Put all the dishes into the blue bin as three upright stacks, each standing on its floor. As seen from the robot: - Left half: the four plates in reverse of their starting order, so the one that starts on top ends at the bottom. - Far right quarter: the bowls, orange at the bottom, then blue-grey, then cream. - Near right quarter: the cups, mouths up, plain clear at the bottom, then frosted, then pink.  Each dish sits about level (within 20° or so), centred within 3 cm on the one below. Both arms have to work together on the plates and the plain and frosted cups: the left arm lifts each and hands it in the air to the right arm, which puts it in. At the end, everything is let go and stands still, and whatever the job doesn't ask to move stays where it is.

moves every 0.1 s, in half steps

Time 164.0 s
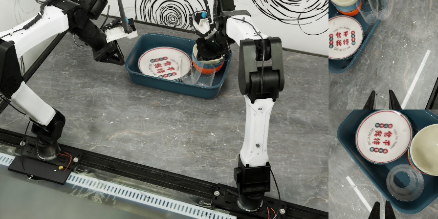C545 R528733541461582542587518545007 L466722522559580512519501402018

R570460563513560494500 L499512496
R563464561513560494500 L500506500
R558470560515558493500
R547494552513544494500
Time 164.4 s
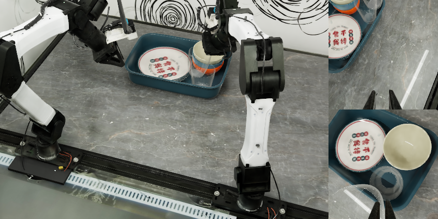C545 R535732546475583550596516522007 L466722522559580511519499402018

R536510545511528494500
R529520537511518496500
R527526529509512495500
R524520526509508495500
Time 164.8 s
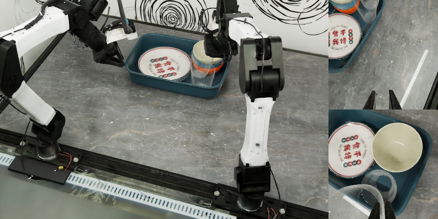C545 R538736549478582553598516515007 L466723522559580510519499402018

R518510528511506494500
R516514522508506493500
R514518516506506494500
R515524514504506492500
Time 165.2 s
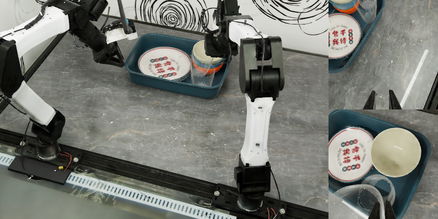C545 R538737551478580556598516515007 L466723522559580510519499402018

R514528510502504493500
R516526509502504493500
R515512512504504492500
R513500514506504494500
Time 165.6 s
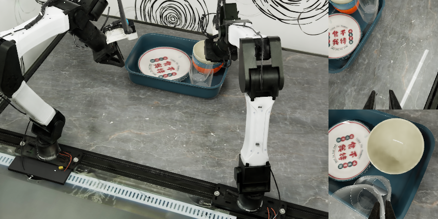C545 R538741549479582554598516514007 L466723522559580510518499402018

R512494517508504493500
R514494516506504494500
R513494514506504494500
R511496513504502494500
